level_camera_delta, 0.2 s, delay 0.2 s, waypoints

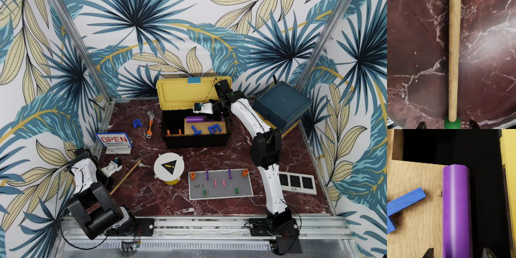R 38 826 637, -57 79 22, -3 -29 96, 40. L -408 902 301, -1 100 -3, 85 -1 -52, 33. Camera 974, -2 83 56, 100 2 0

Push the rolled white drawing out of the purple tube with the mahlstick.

R500500500501500499499 L502501498498502500501
